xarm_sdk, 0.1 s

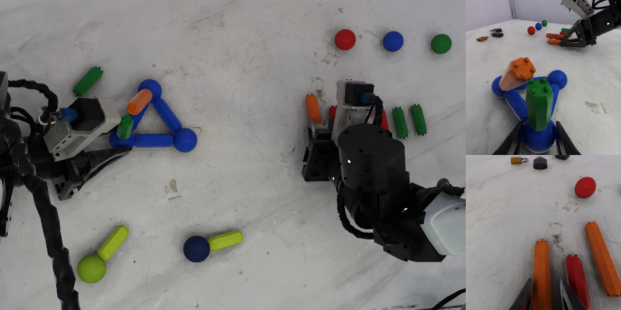R 318 -177 13, 83 -1 -56, 0 -100 2, 29. L 293 120 24, 31 -92 -24, -95 -32 1, 33. Camera 3 201 728, 34 -30 -89, -11 -95 27
right.set_servo_cartesian([317.8, -177.1, 13.4, 177.5, -56.0, 2.0])
right.set_gripper_position(261)
left.set_servo_cartesian([292.7, 120.1, 24.3, 177.2, -76.2, -68.5])
left.set_gripper_position(296)

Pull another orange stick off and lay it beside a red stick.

right.set_servo_cartesian([319.8, -173.4, 44.3, 178.5, -56.5, 1.4])
right.set_gripper_position(263)
left.set_servo_cartesian([301.3, 125.8, 23.6, 180.2, -75.5, -68.9])
left.set_gripper_position(0)
